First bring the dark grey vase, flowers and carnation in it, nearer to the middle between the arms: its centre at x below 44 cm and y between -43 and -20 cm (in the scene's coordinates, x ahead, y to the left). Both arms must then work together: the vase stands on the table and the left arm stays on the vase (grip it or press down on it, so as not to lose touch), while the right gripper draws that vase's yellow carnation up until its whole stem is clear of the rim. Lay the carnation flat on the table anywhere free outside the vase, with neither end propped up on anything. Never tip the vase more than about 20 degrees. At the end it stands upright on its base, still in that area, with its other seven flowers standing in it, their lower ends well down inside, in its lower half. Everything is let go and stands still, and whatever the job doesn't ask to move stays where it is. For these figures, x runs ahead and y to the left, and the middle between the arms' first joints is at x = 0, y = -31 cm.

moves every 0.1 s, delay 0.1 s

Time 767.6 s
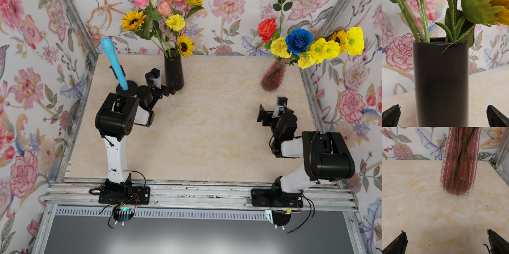C562 R590704382506529595600496495094 L474689420544491589590503456094

L506509522496497500500
L504510519496498500500
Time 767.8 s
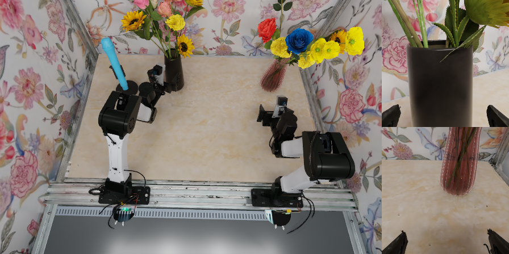C562 R590704382506529595600496495094 L476689423544491589590503456094

L504509520496498500500
L503510517496498500500
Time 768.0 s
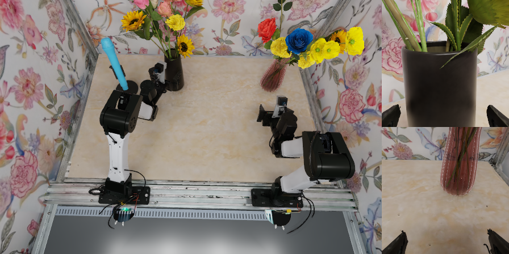C562 R590704382506529595600496495094 L477689426544491589590503456094

L502511512496498500500
L502510510496498500500
